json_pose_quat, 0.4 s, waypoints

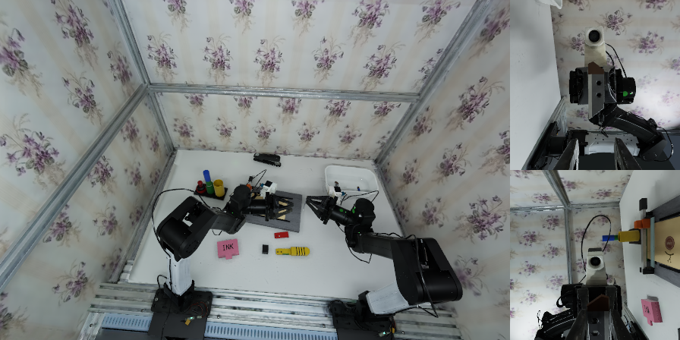R 334 -123 192, 46 89 -4, -6 -1 -100, 18. L 300 -46 194, 6 -100 1, 4 2 100, 32. Camera -127 58 889, 65 4 -76, 7 -100 1
{"right": {"position": [0.334, -0.123, 0.192], "rotation": [0.677, -0.696, 0.189, -0.147], "gripper": 0.018}, "left": {"position": [0.300, -0.046, 0.194], "rotation": [0.712, 0.702, 0.036, 0.009], "gripper": 0.032}}

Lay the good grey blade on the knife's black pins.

{"right": {"position": [0.330, -0.121, 0.190], "rotation": [0.682, -0.692, 0.182, -0.147], "gripper": 0.016}}
